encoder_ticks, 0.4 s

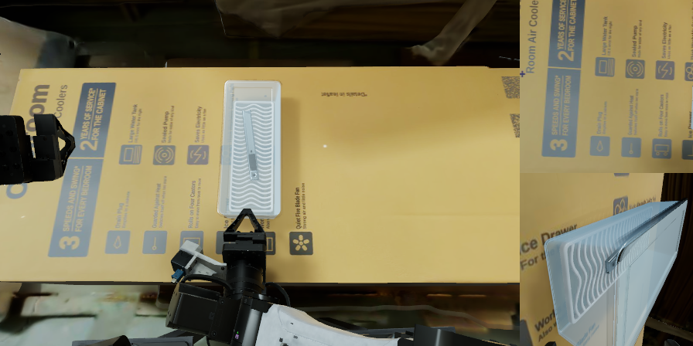R joints 74 97 44 -18 58 -24, 220 24 77, 86 -6 -50, 50 -1 86, 62. L joints 13 78 98 -83 7 10, 281 275 312, 47 -2 -88, 1 -100 3, 95. Camera 102 6 701, 33 -1 -94, -3 -100 0
2893,3151,2554,1844,2706,1772,62,2199,2936,3166,1099,2131,2166,95

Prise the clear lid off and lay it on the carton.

2838,3157,2536,1932,2689,1696,26,2199,2936,3166,1099,2131,2166,95
